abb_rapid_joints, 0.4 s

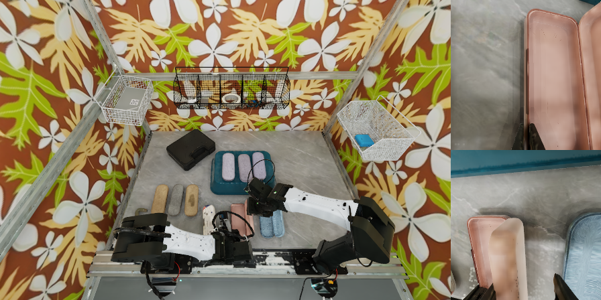R joints 52 87 56 -42 0 56, 192 -51 68, 17 23 -96, -3 -97 -24, 50. L joints -87 87 35 -22 -37 -89, 115 46 23, 62 -19 -76, 3 -96 27, 5. Camera -117 63 864, 64 1 -77, 0 -100 -1
T_ROB_R: MoveAbsJ [52.2,87.1,55.6,-41.5,0.1,55.5], vmax, fine, tool0;
T_ROB_R: g_MoveTo 49.7;
T_ROB_L: MoveAbsJ [-86.8,86.9,34.9,-21.7,-37.1,-88.9], vmax, fine, tool0;
T_ROB_L: g_MoveTo 5.1;

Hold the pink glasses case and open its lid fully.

T_ROB_R: MoveAbsJ [50.2,83.9,52.2,-41.2,-1.5,53.1], vmax, fine, tool0;
T_ROB_L: MoveAbsJ [-86.8,86.7,34.3,-21.8,-37.2,-89.2], vmax, fine, tool0;
T_ROB_L: g_MoveTo 0.0;
